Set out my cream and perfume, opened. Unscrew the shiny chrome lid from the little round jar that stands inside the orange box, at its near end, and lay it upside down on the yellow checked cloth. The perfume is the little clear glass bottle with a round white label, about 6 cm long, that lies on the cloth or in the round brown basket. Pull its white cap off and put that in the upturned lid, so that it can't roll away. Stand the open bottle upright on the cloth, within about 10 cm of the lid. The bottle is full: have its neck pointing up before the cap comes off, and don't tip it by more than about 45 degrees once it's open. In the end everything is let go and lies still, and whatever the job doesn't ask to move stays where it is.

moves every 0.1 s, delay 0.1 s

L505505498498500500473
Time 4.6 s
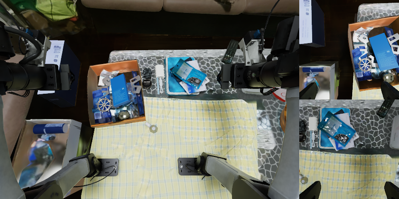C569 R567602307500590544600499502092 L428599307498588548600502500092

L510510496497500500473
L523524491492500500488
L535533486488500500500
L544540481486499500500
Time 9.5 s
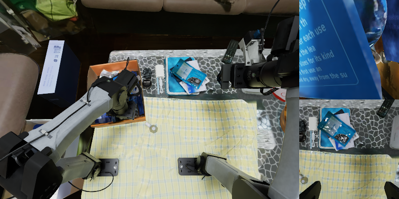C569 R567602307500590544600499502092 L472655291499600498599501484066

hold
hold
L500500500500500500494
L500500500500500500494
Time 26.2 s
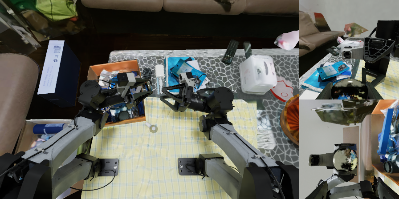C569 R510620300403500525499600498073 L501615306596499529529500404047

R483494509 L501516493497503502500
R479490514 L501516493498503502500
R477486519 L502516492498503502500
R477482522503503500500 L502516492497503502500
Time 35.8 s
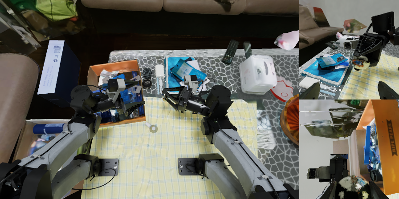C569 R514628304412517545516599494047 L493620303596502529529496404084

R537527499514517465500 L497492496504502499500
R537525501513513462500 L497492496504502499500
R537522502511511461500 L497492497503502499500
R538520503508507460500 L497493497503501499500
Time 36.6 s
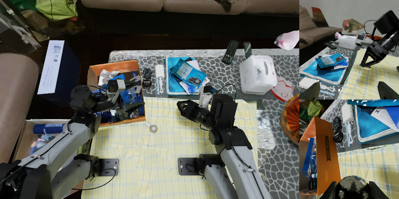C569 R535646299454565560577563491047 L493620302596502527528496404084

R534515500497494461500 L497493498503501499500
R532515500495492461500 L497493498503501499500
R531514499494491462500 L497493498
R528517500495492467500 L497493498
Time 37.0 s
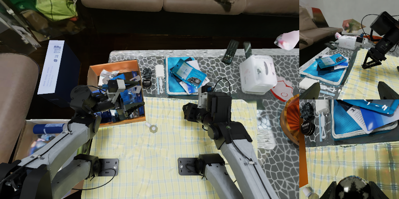C569 R543653297478583552595529494047 L493620302596502527528497404084

R525521500496493473500 L497493498
R518527500498496482500 L498494497
R511536498498498489500 L498494498
R506536491496499494500 L498494498
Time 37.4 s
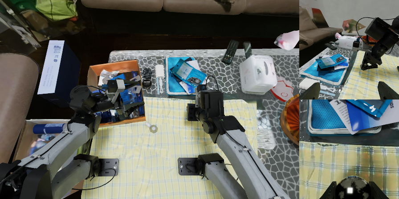C569 R549660299496587549600505500047 L492620302596502527527497404084

R504529489495499497500 L498494498
R502516492497500498500 L498494498
R501511493 L498494498
R501508493 L498495498
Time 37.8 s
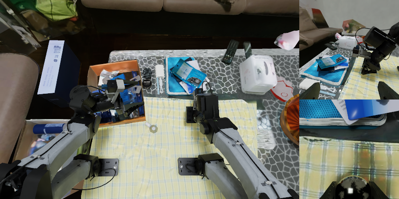C569 R551667298499588548600501500047 L492619302596501527527498404084

R500507493 L499496498
R500507493 L500498499
R500507494
R500507494
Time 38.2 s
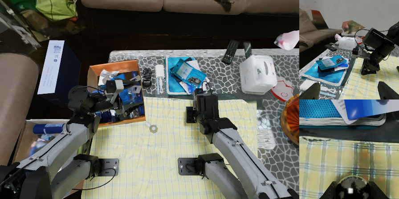C569 R551667298499588548600501500047 L492619302596501527527499404084

R500507493
R500507494
R500507494
R500507494
R500507493
R500507493
R500505495
R500504496
R500504496
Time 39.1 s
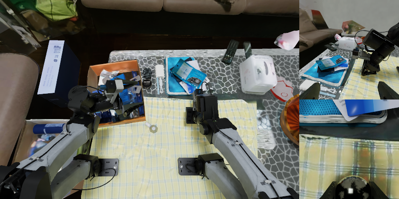C569 R551668298499588547600500501047 L492619302596501527527499404084

R500504496
R500504496
R500504496
R500502497
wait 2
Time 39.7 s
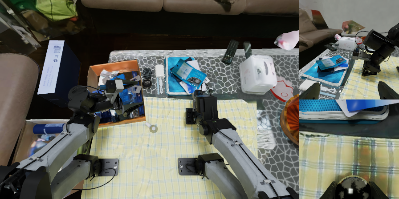C569 R551669297500589546600500501047 L492619302596501527527499404084

R500503499
R500505499
R500507499
R500508499
R500508500
R500509500
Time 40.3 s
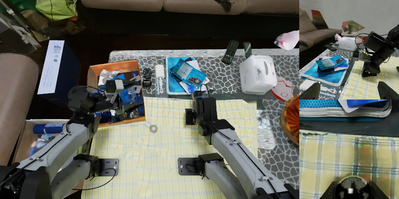C569 R551671297500589546600500501047 L492619302596501527527499404084

R500509499
R500510497
R500500500500500500500
R500500500500500500500
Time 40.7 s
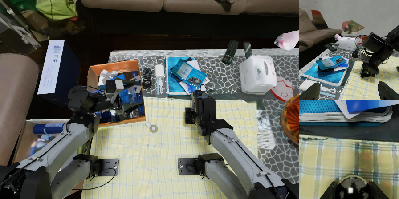C569 R550671299499587549600500501047 L492618302596501527527499404084

R500499499
hold
R500499499500500500519
R500500499500500500519
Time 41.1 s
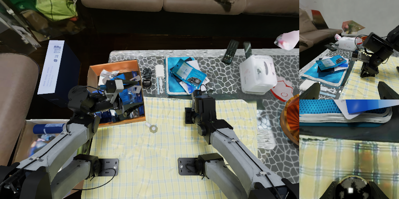C569 R550671299499587549600500501051 L492618302596501527527499404084

R500499499500500500510
hold
hold
hold
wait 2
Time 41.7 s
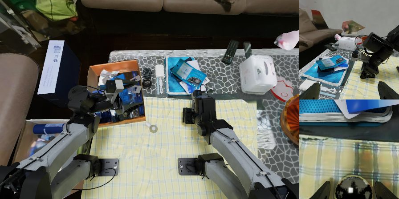C569 R550671299499587549600500501065 L492618302596501527527499404084

R500493500
R500488501
R499470505
R497453512503500501500
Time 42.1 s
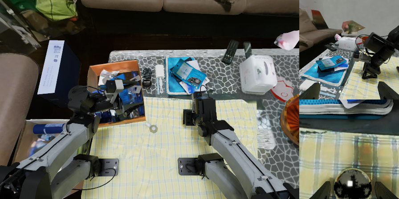C569 R551671294500590543600499501065 L492618302596501527527499404084

R486446513508494502500
R476451508511487502500
R463469492510478503500
R453480483510472503500
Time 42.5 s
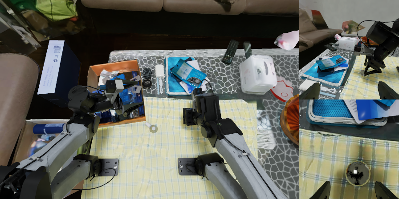C569 R546659294496588548600500509065 L492618302596501527527499404084

R447488476509469504500
R447498468505468503500
R449502465504468503500
R449501466504468504500
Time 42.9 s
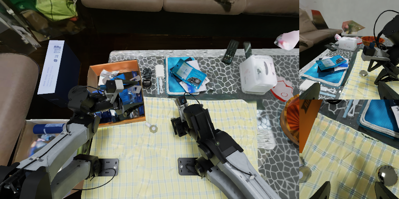C569 R529654286475581553590500543065 L492618302596501527527499404084

R450502467504469504500
R450501469504470504500
R460510480503478503500
R470519491501487501500
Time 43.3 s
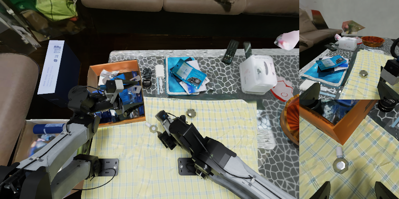C569 R512654276453576546570501571065 L492618302596501527527499404084

R485524498499494499500
R493520500498497498500
R497510500
R497504500
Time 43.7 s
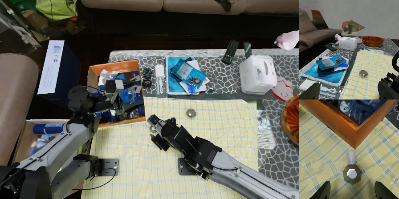C569 R506660275450576542565501576065 L492618302596501527527499404084

R498502500
R498501499
R498501499
R498501499
R498501499
R498501499
R498501500
R498501499
R498501499
R498501500
R498501500
R498501499
hold
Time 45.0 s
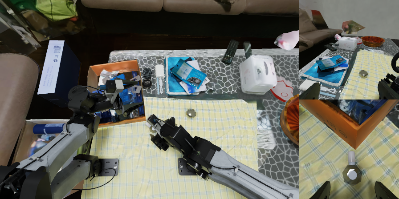C569 R506660275450576542565501576065 L492618302596501527527499404084

hold
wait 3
R498505501
R497509502500498501500
R497516502
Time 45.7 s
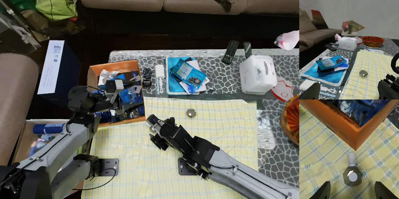C569 R505661276449575542564501577065 L492618302596501527527499404084

R498520502500498500500
R498522503500498500500
R499523503
R501520502499499499500
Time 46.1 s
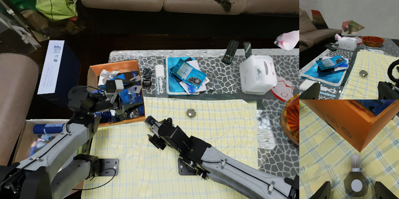C569 R503669276447574541561501579065 L492618302596501527527499404084

R501515502
R502508502
R502503502
R503503501
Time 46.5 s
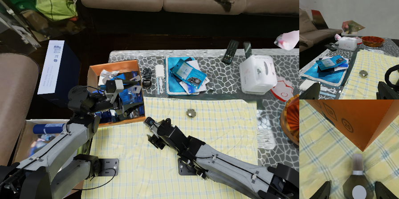C569 R502672277446574540561501580065 L492618302596501527527499404084

R503503502
R503503501
R504503501
R504503501
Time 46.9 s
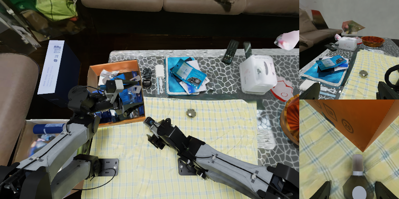C569 R502672277446574540560501580065 L492618302596501527527499404084

R504503501
R504503501
R504503501
R504503501
R503503501
R503502500
R503502500
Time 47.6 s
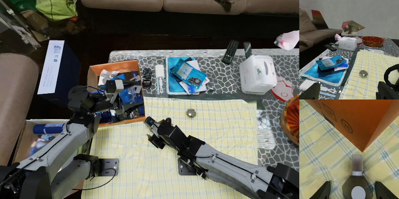C569 R502672277446574540560501580065 L492618302596501527527499404084

R503502501500501499495
R503502501500501499495
R503502500499500499494
R503501501499500499494
R502501500499500499494
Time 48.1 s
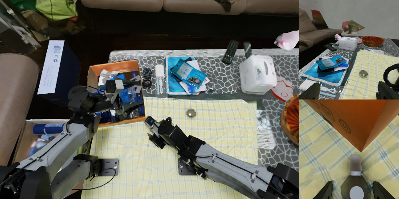C569 R503672277446574540561501579056 L492618302596501527527499404084

R501500500499500499494
R501500500499500499494
R501499500500500499494
R501499500500500499494
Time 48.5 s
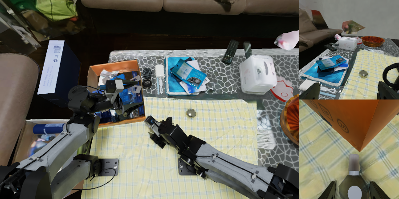C569 R503672278446574540561501579049 L492618302596501527527499404084

R501499500500500499494
R501498501500500499494
R501498501500500499494
R503493500500500500494
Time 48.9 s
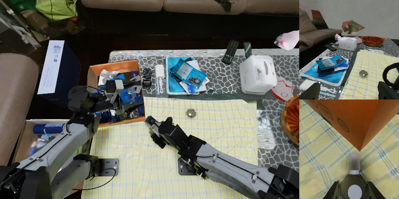C569 R503672277446574540561501580040 L492618302596501527527499404084

R505487498500500500494
R509483499500505500494
R509478502502510502494
R510479510503521503495
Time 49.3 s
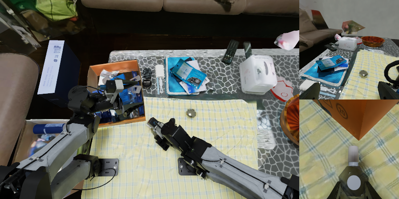C569 R508672274450578538562501579034 L492618302596501527527499404084

R511479518505531505495
R514482521505537504507
R517482524506541505500
R517480525507543505500
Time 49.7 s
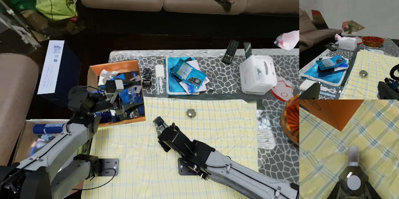C569 R514671275463579548579499562034 L492618302596501527527499404084

R517478526507544506500
R513479524508541507500
R510482522509538507500
R504487518509527507500
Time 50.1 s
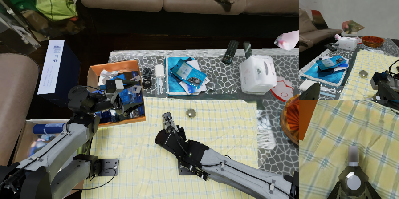C569 R521671279486579559596496528034 L492618302596501527527499404084

R500492516508517507500
R498498511506509506500
R498501507505505504500
R502501504504504501500
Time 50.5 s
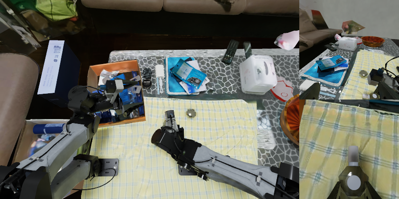C569 R521672282491576564599501513034 L492618302596501527527499404084

R504500503503503499500
R504500501502503499500
R503500501
R503500501
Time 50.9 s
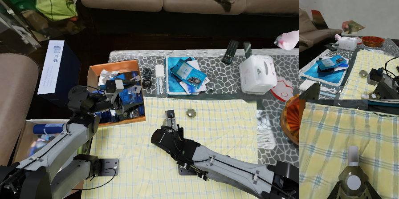C569 R521672283492575565599501512034 L492618302596501527527499404084

R503500501
R503500501
R503500501
R503500501
R503500500
R502500500
R503500500
R503500500
R503500501
R503500500
R503500500
R502500500
R503500500
R503500501
R503500501
R503500500
R502500500
R503500500
R503500500
R503500500
R503500500501501499527
R503500500501501499527
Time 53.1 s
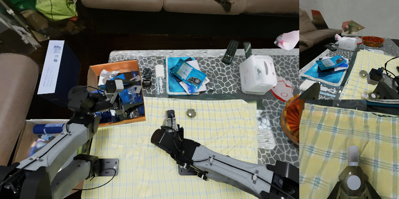C569 R521672283492575566599500511040 L492618302596501527527499404084

R502500500501501500514
hold
hold
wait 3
R501497504495501499500
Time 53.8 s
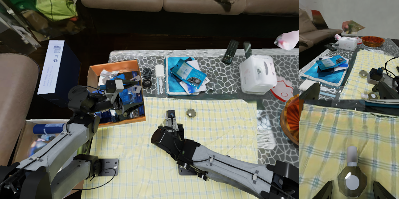C569 R521672283493575566599501510060 L492618302596501527527499404084

R501494508489501498500
R496489514479500498500
R490485519473498499500
R483486522472496502500
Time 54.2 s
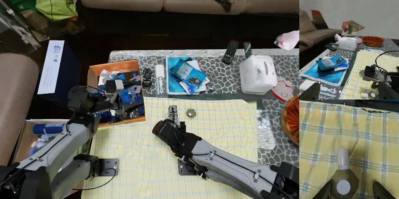C569 R525671285501584553600496504060 L492618302596501527527499404084

R478489524474494505500
R477496524478494506500
R479500525481494506500
R482501521485494505500
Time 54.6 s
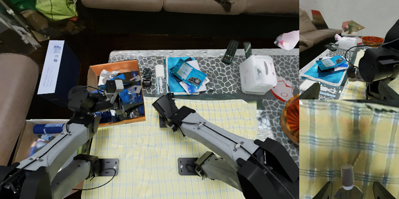C569 R523672291503597522600495504060 L492618302596501527527499404084

R485501519489495505500
R488500513494496504500
R490500509497497503500
R492500507499498503500
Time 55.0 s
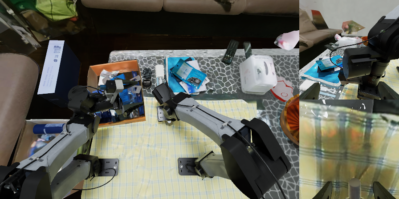C569 R522672294501599513600498507060 L492618302596501527527499404084

R493500507
R493499507
R493499507
R493499507
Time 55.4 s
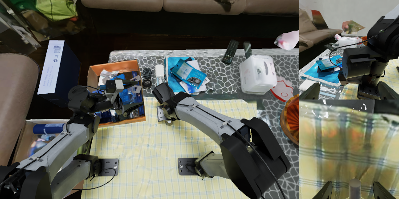C569 R521672294501599512600498507060 L492618302596501527527499404084

R493499507
R495498507500499502495
R497498508500499502495
R499497508500499501494
R502496508501498501494
R501496508501498500495
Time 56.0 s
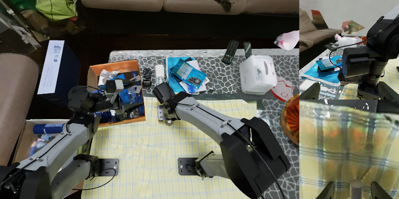C569 R521672294499599511600500507052 L492618302596501527527499404084

R500496507
R499496506
R499496506
R499496506
R499496506
R499496506
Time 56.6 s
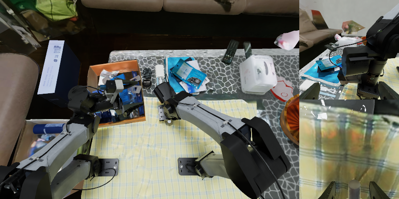C569 R522672294499599511600500508049 L492618302596501527527499404084

R499496507
R498496507
R498496506
R497496506
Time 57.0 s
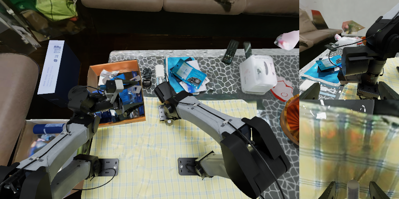C569 R522672294499599511600500509049 L492618302596501527527499404084

R497496506
R497496506
R497496506
R497496506
R498496505
R499498503
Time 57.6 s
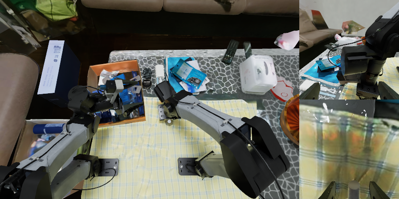C569 R521671295499599512600500509049 L492618302596501527527499404084

R500499502
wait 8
R500500500500500500491 L500500500500500500491
R500500500500500500491 L500500500500500500491
R499500500500500500482 L500500500500500500488
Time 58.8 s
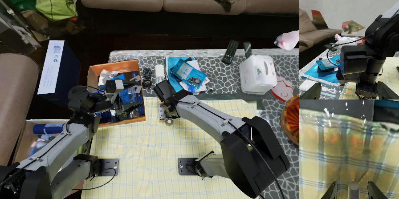C569 R521671296499599512600500509041 L492618302596501527527499404076

R500500500500500500482 L500500500500500500492
R500500500500500500482
R500500500500500500484
R500500500500500500486
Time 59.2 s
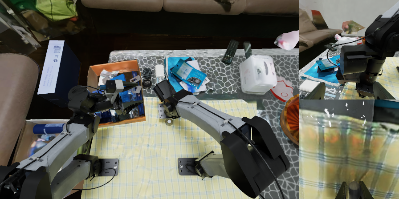C569 R521671296499599512600500509018 L492618302596501527527499404069

R500500500500500500489
R500500500500500500493
R500500500500500500493
R500500500500500500493
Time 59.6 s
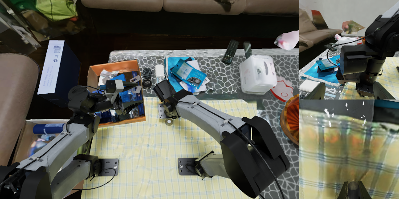C569 R521671296499599512600500509015 L492618302596501527527499404069

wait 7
R500493500
R500487500
R499472501
R498458502
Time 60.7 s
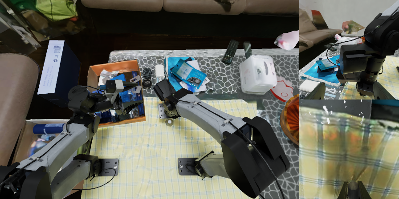C569 R522670295501600510600499509015 L492618302596501527527499404069

R495449505504500504490
R493448506506499505490
R490455503506493514490
R487461499507487522490
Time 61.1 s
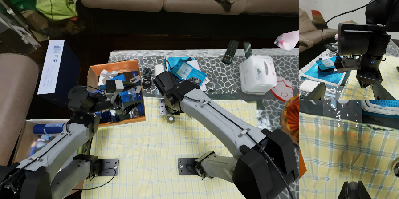C569 R522655296499599511600500509015 L492618302596501527527499404069

R484464494507481527490 L503500494499504500500
R480465490507477529490 L507500487498507499500
R478469487508474529490 L512500476497513498500
R477472485509472529490 L517501466495518497500
